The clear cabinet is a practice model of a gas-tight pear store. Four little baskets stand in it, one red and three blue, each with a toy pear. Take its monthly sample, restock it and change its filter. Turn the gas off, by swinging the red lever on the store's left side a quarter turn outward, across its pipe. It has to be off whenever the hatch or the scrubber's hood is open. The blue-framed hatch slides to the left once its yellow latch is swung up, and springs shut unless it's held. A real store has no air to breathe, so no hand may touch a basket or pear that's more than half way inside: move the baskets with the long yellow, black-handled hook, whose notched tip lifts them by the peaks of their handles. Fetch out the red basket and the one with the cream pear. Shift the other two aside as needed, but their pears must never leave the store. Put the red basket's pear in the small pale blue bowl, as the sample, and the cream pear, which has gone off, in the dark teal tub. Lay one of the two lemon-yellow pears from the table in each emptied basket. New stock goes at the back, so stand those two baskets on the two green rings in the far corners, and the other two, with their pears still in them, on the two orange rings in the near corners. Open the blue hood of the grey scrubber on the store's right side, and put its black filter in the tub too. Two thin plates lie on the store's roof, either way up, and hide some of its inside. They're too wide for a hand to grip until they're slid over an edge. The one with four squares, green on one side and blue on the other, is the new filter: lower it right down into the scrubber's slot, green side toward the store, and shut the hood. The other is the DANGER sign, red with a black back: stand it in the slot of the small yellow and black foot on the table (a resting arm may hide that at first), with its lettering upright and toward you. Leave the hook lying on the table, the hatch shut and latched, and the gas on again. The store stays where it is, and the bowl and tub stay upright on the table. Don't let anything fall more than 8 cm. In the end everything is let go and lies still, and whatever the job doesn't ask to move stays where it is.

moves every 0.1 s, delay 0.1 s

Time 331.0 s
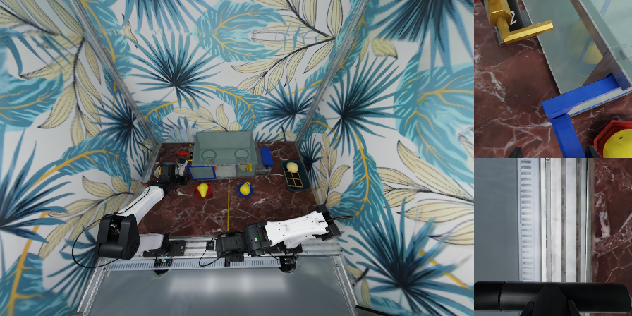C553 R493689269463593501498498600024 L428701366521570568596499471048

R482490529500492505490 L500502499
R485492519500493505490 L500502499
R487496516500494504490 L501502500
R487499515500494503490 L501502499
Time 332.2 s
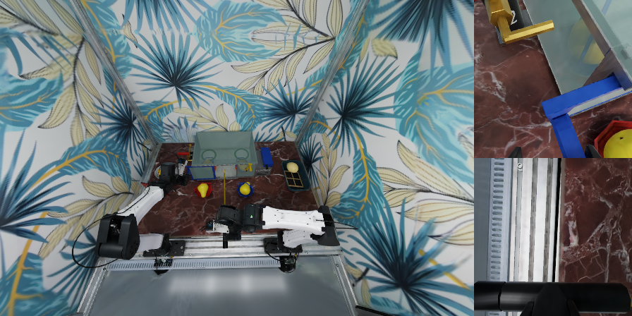C553 R490688284461592498494499600024 L428701366521570568596499471048

R500501502501499500490
R502502502501500499490
R505503503502500498490
R504502503
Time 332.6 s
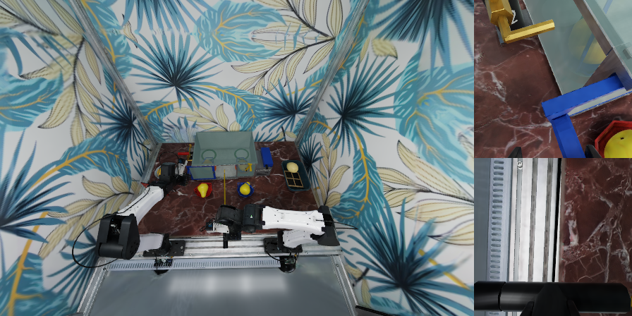C553 R491689284461592498494499600024 L428701366521571568596499471048

R503500503
R501499503
R500498502
R499498502
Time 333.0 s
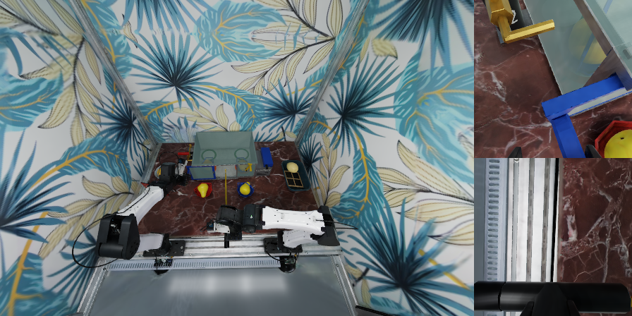C553 R492689285463593500494498600024 L428701366521571568596499471048

R499498502
R499498502
R499498502
R499498502
R499498502
R499499501
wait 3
R494502486500504502490
R489505473499509504490
R487506469499511505490
R488509468498513504490
R489512471499515503490
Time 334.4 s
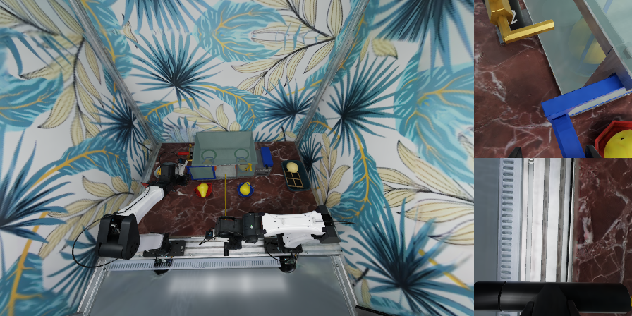C553 R491691276462593500496498600024 L428701366521571568596499471048

R490514471499514502490
R489519469499516501490
R488521469499519501490
R489517477499517501490
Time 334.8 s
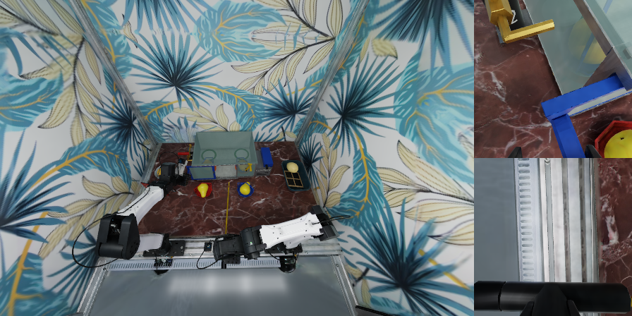C553 R490695265462592502504499600024 L428701366521571568596499471048

R488518486499520502490
R486520494500524503490
R488518498501520502490
R491515507501516502490
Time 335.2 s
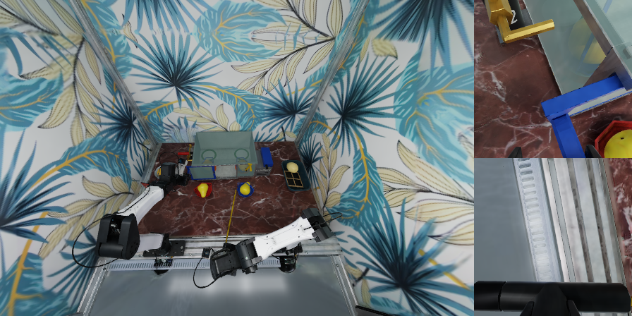C553 R489701259463593507519500598024 L428701366521571568596499471048

R494510516501514502490
R495507520502512502490
R495505516502510502490
R498502513502506501490
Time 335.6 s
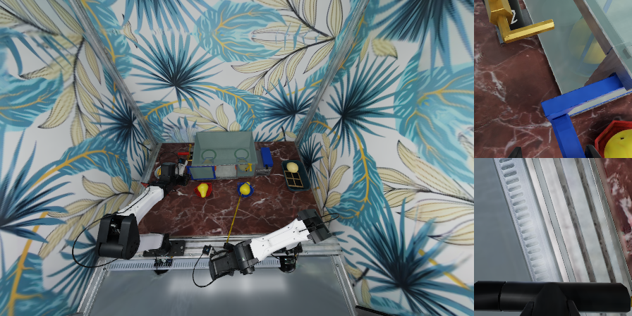C553 R488704261464593510529500596024 L428701366521571568596499471048

R500500511501503501490
R502498511
R504497511
R504496509501499500490
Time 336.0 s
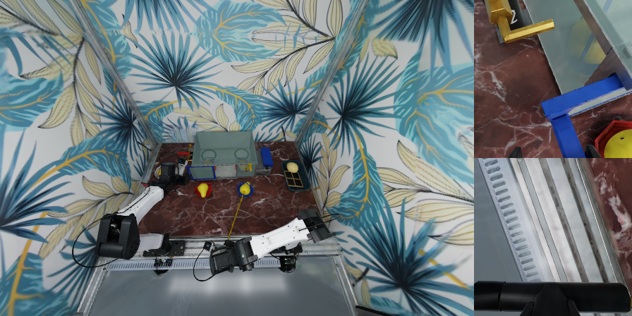C553 R488705264464593512532500595024 L428701366521571568596499471048

R505497509
R505499507
R505501504
R504501502
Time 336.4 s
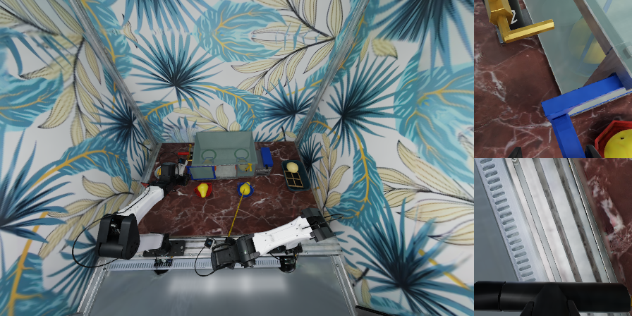C553 R489703266463592512532501595024 L428701366521571568596499471048

R502501502
R502501502
R502501502
R502501502
R502501502
R502501502
R502501502
R502501502
R501501502
hold
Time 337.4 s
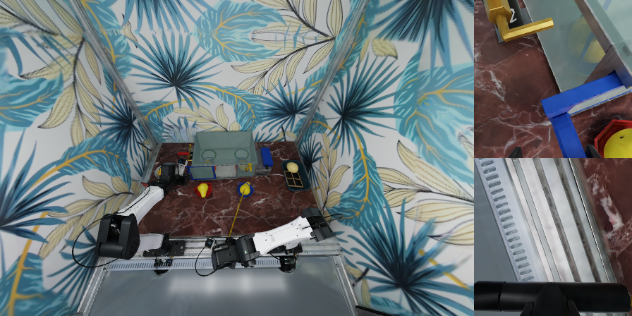C553 R490704266464593512531500595024 L428701365521571567596499471048

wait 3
R503500506500500499490
R506499511499499499490
R508499514
R508497513
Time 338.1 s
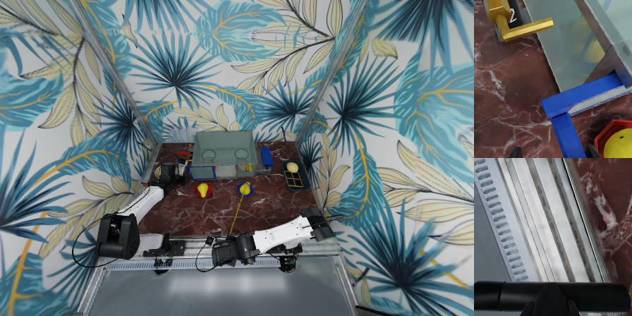C553 R491704269465593512532499595024 L428701365521571567596499471048

R504498506
R503498505
R502499504
R503499506
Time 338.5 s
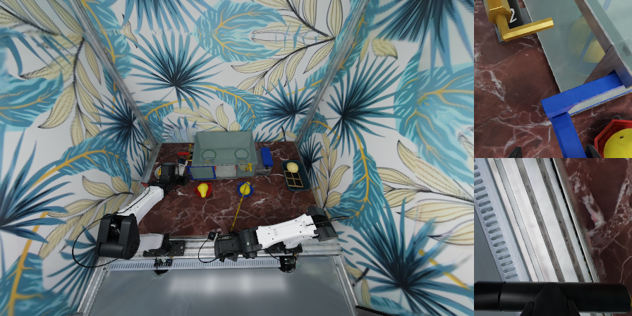C553 R492703273465593512532500595024 L428701365521571567596499471048

R502498506
R501498506500499501490
R501498506
R500499505
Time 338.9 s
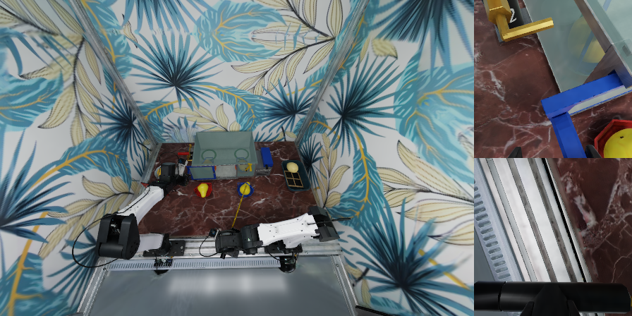C553 R493703275465593512532499595024 L428701365521571567596499471048

R499499502
R498499499
R498499498
R498499498
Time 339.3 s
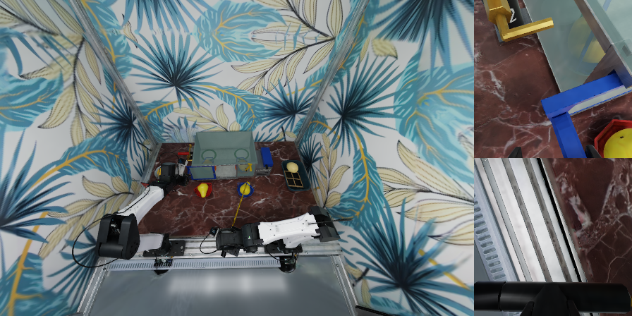C553 R493703277465593513531499595024 L428701365521571567596499471048

R498499498
R498499498
R498499498
R498499498
R498499499
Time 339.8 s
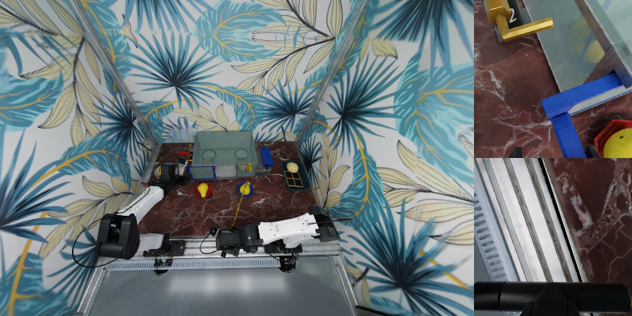C553 R493703277465593512531499595024 L428701365521571567596499471048

R498499499
R498499499
R498499499
R498499500
R496488501502502503490
R493477502504504504490
R493472503505504504490
R493470503505503503490
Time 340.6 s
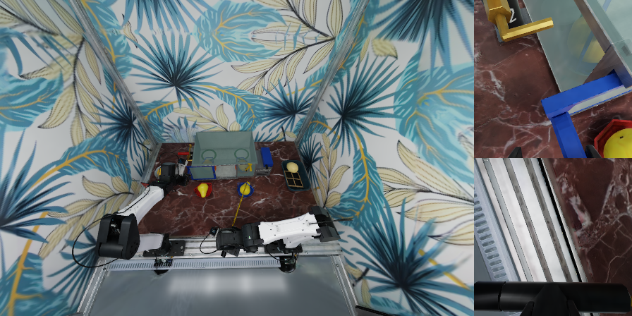C553 R493701277465593513532499595024 L428701365521571567596499471048

R497477503505503500490
R501483503505502497490
R502484505507502496490
R502484506508501495490
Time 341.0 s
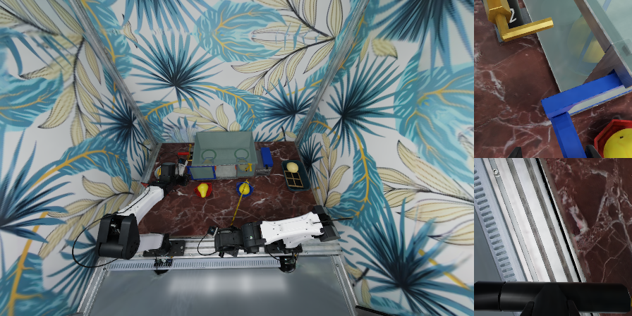C553 R492694276463592514532499595024 L428701365521571567596499471048

R501489507508501496490
R501493507507502497490
R502498504503501498490
R503499501500500499490
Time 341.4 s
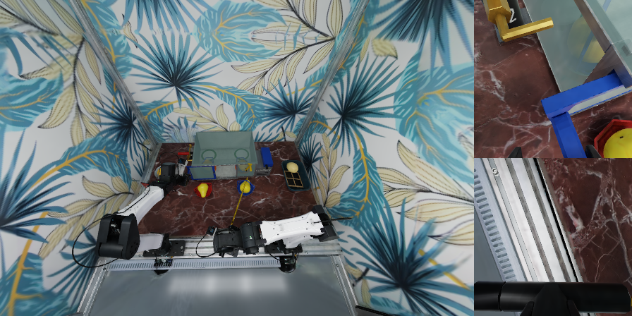C553 R492692276465592516532496595024 L428701365521571567596499471048

R501498500
R501498500
R501498501
R501497503
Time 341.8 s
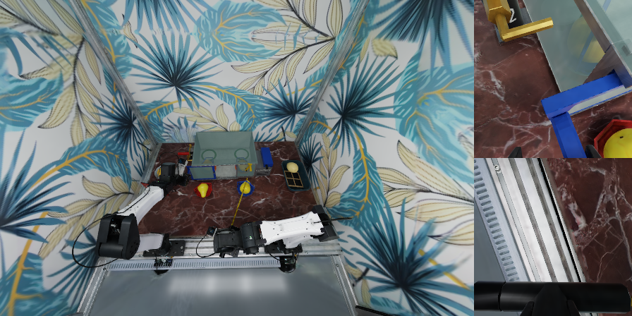C553 R493692275466593514531497595024 L428701365521571567596499471048

R501497503
R501497503
R501497503
R501497503
R501497503
R501497503
R501497503
R501497503
R500497504
R499497504
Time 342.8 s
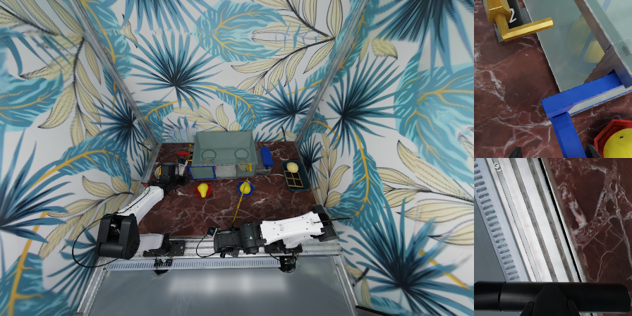C553 R493692275466593514531497595024 L428701365521571567596499471048

R499497503
R498497503
R498497503
R495490500503498503490
R491484497504495506490
R492482489502489506490
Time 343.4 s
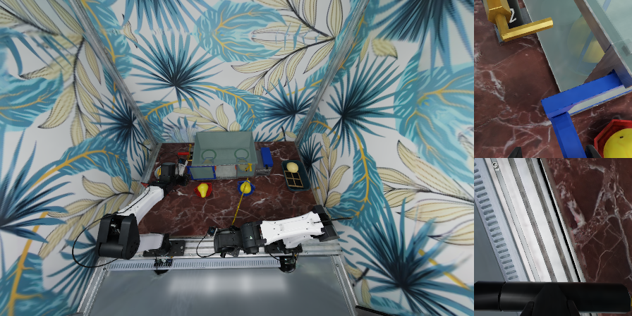C553 R493691276466593514531496595024 L428701365521571567596499471048

R494482480500483505490
R496485478499479503490
R497488477498478501490
R498491484498478501490
